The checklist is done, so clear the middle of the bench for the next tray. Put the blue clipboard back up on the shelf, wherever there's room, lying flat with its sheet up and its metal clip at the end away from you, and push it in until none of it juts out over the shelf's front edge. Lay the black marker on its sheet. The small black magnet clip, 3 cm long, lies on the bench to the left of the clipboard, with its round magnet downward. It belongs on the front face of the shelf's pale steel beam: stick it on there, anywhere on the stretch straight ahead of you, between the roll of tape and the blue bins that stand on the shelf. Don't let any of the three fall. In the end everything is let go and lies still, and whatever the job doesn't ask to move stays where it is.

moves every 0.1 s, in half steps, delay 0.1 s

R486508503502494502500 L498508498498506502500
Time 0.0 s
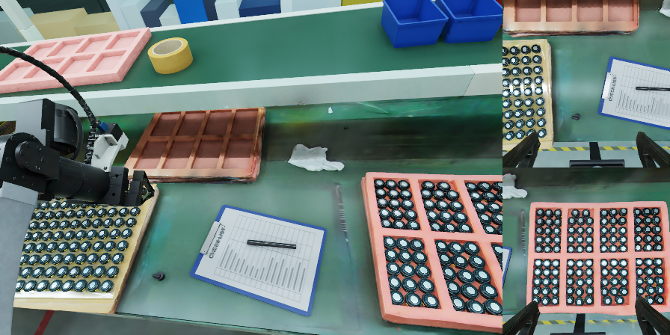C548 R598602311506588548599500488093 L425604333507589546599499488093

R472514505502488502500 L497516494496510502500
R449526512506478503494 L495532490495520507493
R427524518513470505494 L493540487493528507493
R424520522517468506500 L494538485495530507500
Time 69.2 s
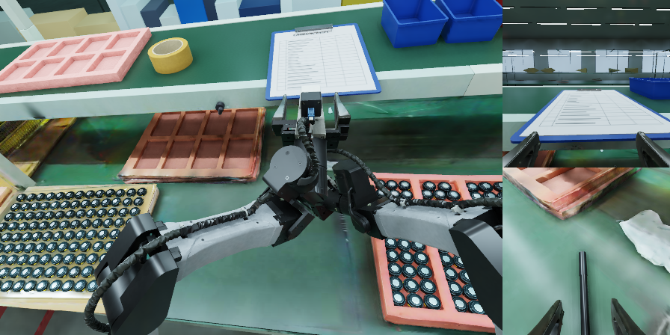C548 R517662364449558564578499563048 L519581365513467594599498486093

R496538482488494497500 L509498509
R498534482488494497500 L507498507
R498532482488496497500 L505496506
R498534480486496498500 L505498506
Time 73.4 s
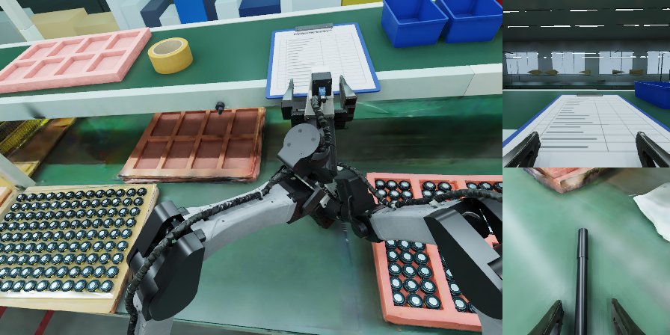C548 R518675363446561558574501567048 L523579376509466593599498489093

R499516490 L512524551496504504500
R499514490 L511530549494504505500
R499516488 L509536547495504507500
R501516488494496499500 L511540545493504507500
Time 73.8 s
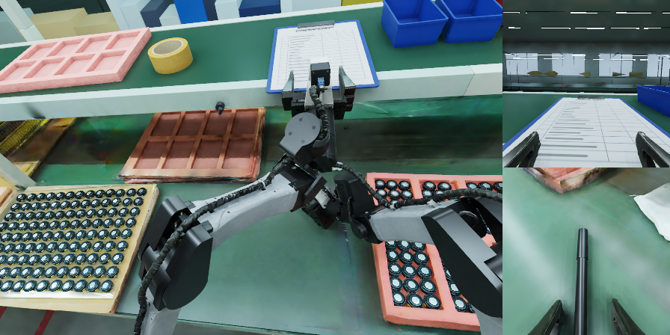C548 R518675364446560559574501567048 L524578382509464593599497489093

R501518488494496499500 L511546547493504507500
R501518488494498499500 L511550547493504507500
R501518488494498499500 L511556549491502509500
R501518488494498499500 L510556541489502509500
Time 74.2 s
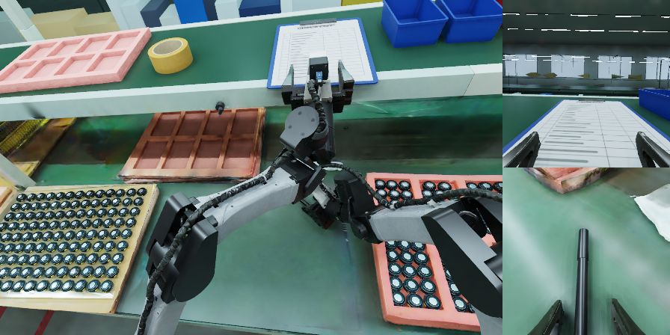C548 R517675364446560559574500568048 L524577386509462592599496488093

R501518488494498499500 L510560539489502509500
R501518488494498501500 L510562537487502511500
R501518488494498501495 L510562535487502511500
R501516490494498501495 L510562533487502511500
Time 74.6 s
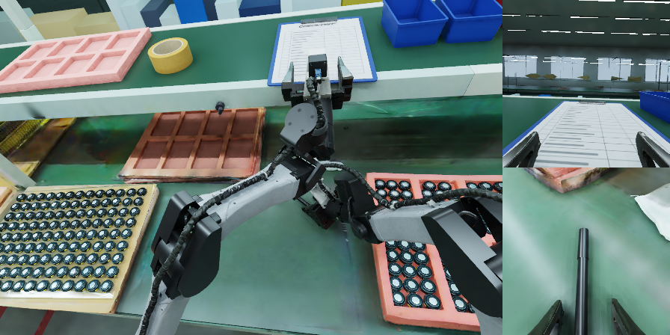C548 R518675363446560559573500568047 L524577388509461592599495488093

R501512492496498500495 L509564529485502512500
R501512492496498498495 L509564527483500512500
R501512492496498498495 L509566527477500513500
R501512492496498500495 L509568527469500513500
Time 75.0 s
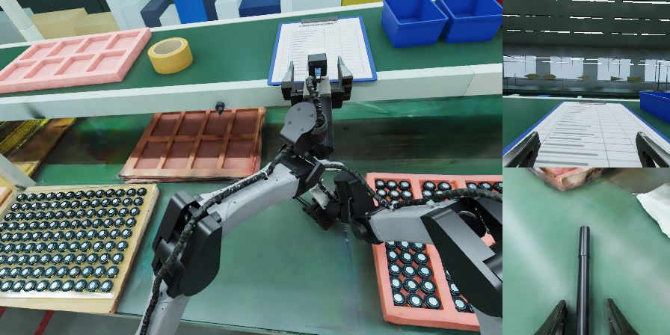C548 R517675363445560558573501568039 L525577388510461592599495487093

R501512492494500501495 L507572527461500514500
R501512492494500501495 L505574524453500515500
R501506492494500501495 L504574522453500515500
R501500492496500498495 L504576520453500515500
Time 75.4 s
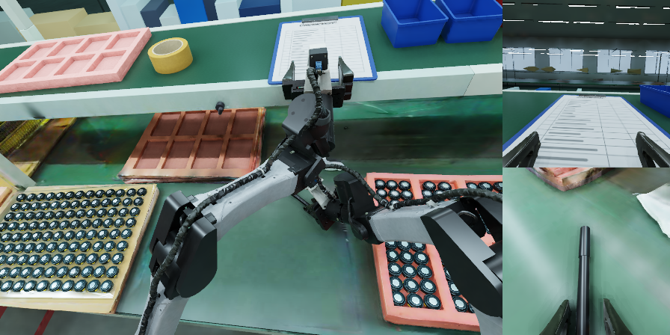C548 R517675363445560558573501568033 L525578390511470595599496487093

R501500492496498498495 L504574518461500512500
R501500492494500499495 L502572516469500511500
R501500492494500501495 L502570514475500511500
R501500492494500501495 L501568512477500511500
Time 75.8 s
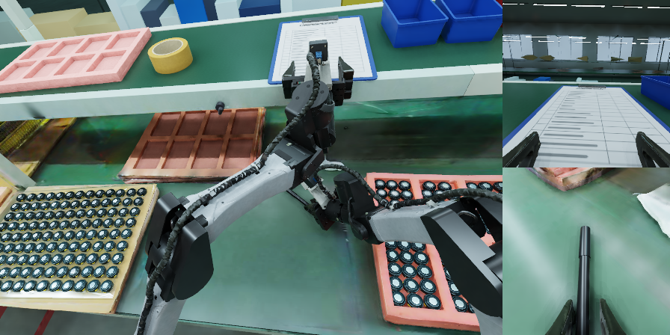C548 R517675363445560558573501568026 L525579391512479597599496487093

R501500492496500498495 L501568512479500510500
R501500492496500498495 L502566514481498510500
R501500494496500498495 L502566514481498510500
R501500494496500498495 L502566514481498510500
